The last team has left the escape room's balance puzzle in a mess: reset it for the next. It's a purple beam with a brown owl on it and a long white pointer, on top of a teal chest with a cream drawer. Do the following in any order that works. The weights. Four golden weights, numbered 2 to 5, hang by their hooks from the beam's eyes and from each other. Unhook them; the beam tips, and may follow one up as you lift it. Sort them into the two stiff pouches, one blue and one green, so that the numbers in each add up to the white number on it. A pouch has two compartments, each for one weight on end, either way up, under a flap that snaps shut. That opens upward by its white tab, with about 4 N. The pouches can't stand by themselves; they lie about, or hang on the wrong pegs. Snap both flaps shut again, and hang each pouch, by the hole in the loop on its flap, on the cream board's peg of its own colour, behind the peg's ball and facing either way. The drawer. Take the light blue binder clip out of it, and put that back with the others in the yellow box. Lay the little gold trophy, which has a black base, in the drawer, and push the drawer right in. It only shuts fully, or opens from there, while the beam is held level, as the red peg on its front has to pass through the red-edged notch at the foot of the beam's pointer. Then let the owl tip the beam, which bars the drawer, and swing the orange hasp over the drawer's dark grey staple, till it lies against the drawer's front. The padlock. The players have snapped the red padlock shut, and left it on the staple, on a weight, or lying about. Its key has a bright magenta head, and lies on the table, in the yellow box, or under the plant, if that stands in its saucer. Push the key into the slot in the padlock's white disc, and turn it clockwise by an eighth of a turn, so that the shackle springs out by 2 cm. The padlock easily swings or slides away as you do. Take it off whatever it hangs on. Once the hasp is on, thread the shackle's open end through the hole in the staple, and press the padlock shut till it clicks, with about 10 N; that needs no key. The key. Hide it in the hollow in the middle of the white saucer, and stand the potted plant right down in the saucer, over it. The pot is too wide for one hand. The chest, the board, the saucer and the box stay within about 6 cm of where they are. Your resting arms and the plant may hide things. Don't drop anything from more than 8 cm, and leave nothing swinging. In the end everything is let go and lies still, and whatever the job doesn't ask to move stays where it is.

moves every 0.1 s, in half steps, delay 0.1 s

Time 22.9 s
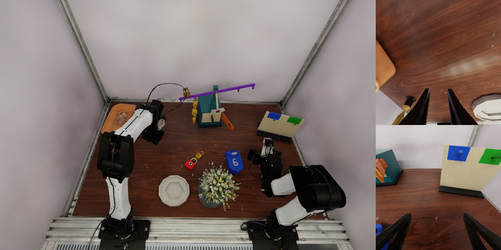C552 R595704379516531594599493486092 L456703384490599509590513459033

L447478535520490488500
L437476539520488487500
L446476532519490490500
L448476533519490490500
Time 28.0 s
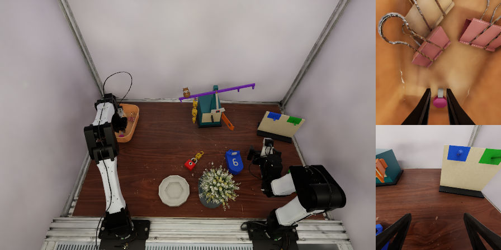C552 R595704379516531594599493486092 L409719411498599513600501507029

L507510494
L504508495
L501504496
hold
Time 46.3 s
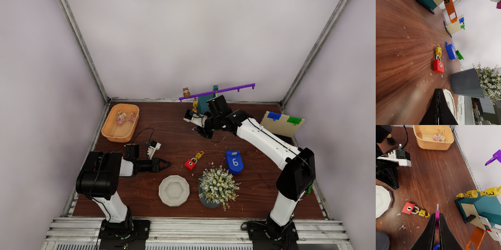C552 R510674383451578538528473592005 L481710356592533523540417460000

R494574455490448460495 L505494498502510494500
R494574455490446461495 L505496498500508494500
R494572455490446461495 L503496497499506493500
R495572453488446461495 L501498496498504495500
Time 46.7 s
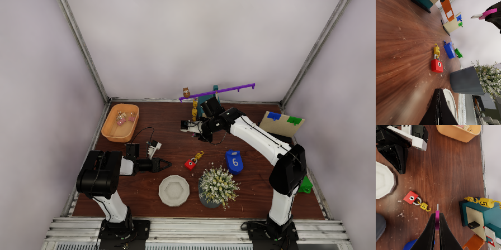C552 R509682378459587526498471596005 L482709356593531521537418456000

R496570451488446461495
R498570452488446461495
R502572451488448461495
R505572450486448460495
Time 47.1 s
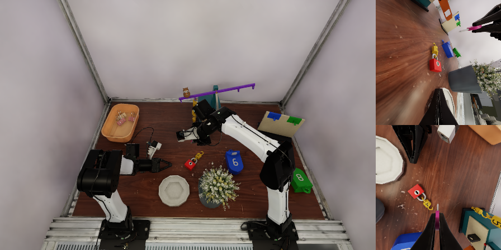C552 R508687374467593517475474593005 L482709356594529519535417456000

R505572448486448460495
R505570450486448460495
R509558456487460469495
R512554460487464469495
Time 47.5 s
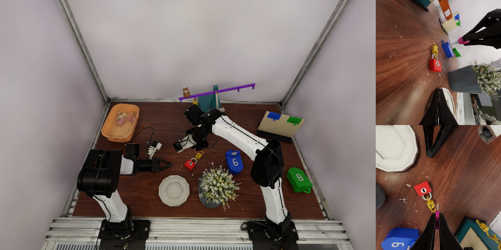C552 R506695370480598509449482584005 L482709356594529519535417456000

R513548462488468471495
R510548463488468471495
R510546465486474475495
R511544466485476477495
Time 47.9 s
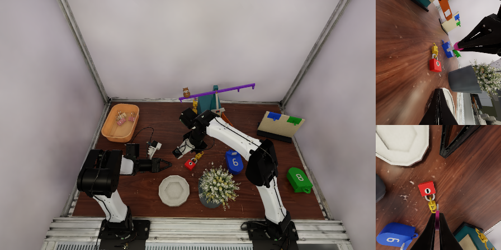C552 R505698367487599507437487577005 L482709356594529519535417456000

R513542468487478478495
R513542468485478477495
R511542468485478477495
R511542468485478477495
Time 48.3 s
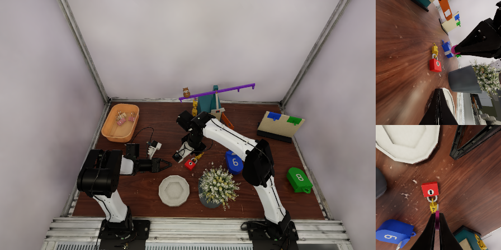C552 R505701366492600506431490571005 L482709356594529519535417456000

R513538468487484480495
R514532471487488484495
R512528475486492486495
R514526475485494488495
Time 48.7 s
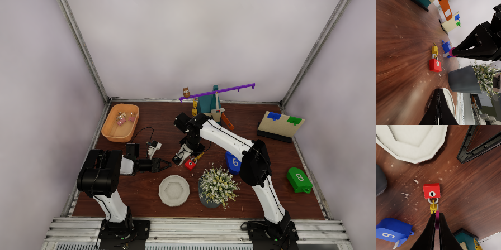C552 R505702366495600505427493568005 L482709356594529519535417457000

R514526475485494488495
R514528475485494488495
R511524478487494489495
R507516483492496493495
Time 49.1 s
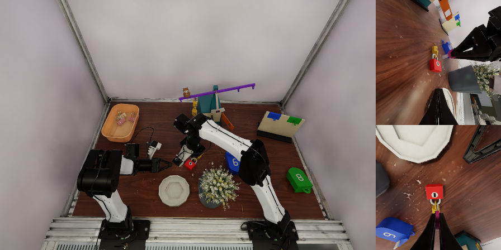C552 R506704364498600502426497567005 L482709356594529519535417457000

R503504488
R500496494
R501496498
hold
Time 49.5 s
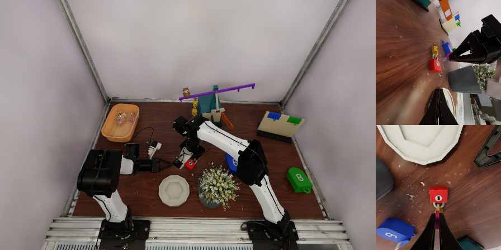C552 R507706363501600500425501566005 L482709356594529519535417457000

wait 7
R496502499
R493506497
R491510496504500501495
R488514493
R488518491
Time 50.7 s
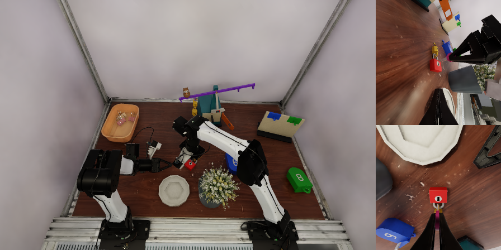C552 R506706362501600500425501566005 L482709356594530519535417457000

R488514493504500500495
R493510497
R498506499
R501504503
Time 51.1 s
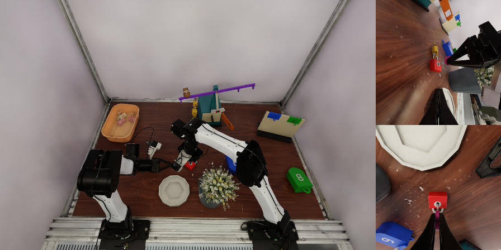C552 R504708361501600500423500564005 L482709356594530519535417457000

R504504501
R504502501
R504502501
hold
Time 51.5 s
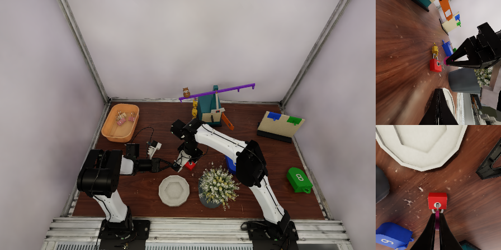C552 R504709361501600500424500565005 L482709356594530519535417457000

R501498503
R499496502
R500496500
R500494500
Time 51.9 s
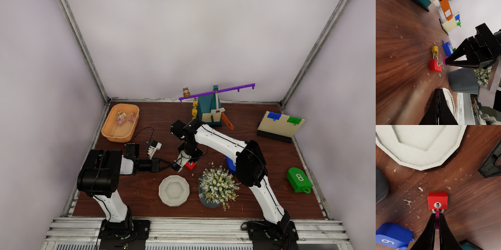C552 R505709361502600501424500566005 L482709356594530519535417457000

R500494500
R500494500
R500496500
hold
hold
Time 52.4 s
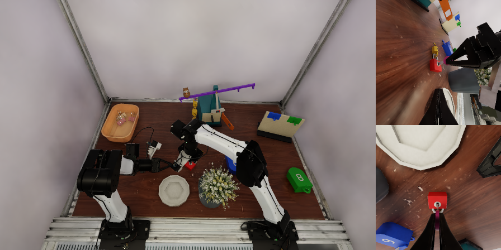C552 R505709361501600502424500566005 L482709356594530519535417457000

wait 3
R500504500
R500506500502500501495
R500508500
R500508500
R497504501
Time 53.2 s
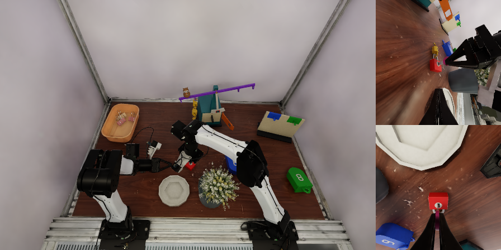C552 R505710361501600502424500566005 L482709356594530519535417457000

R497508501
R497510501
R497512501
R497512501
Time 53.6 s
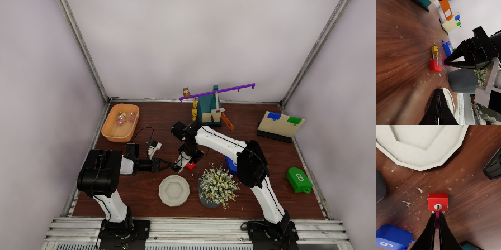C552 R505711361501600502424499566005 L482709356594530519535417457000

R497508501
R497504501
hold
hold
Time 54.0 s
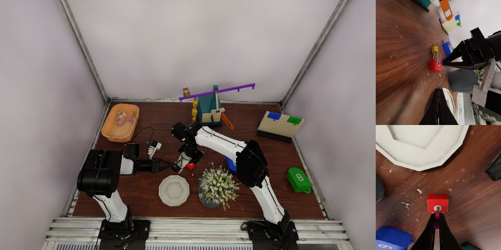C552 R505712361501600503424499565005 L482709356594530519535417457000

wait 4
R500508500501504498495
R500514500500506500495
R499514502500518500495
R499510502499530502495
R499510504499540502495
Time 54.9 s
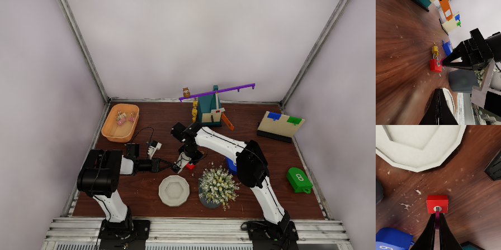C552 R505712361501600503427498569005 L482709356594530519535417457000

R499510504499548502495
R498510506499552502495
R498510506499554502495
R498510506499556502495
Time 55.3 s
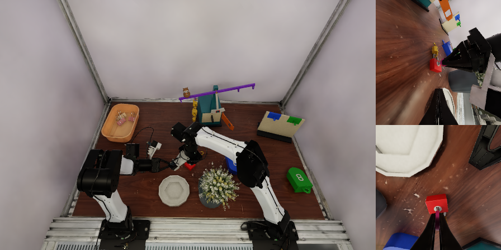C552 R505712361501600504444498583005 L482709356594530519535417457000

R498510506499556502495
R498510506497558501495
R498510506497558501495
R498510506497558501495
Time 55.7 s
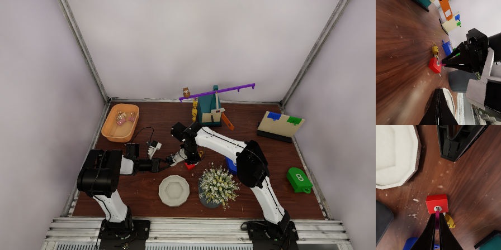C552 R505712361501600504467497594005 L482709356594530519535417457000

R498510506499556502495
R498510506499554502495
R497510507499552502495
R497510507499538502495
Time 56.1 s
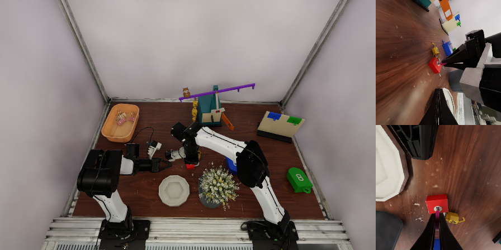C552 R505712361501600504492496600005 L482709356594530519535417457000

R498510506497524501495
R496510505497514501495
R498510506497508501495
R496510505
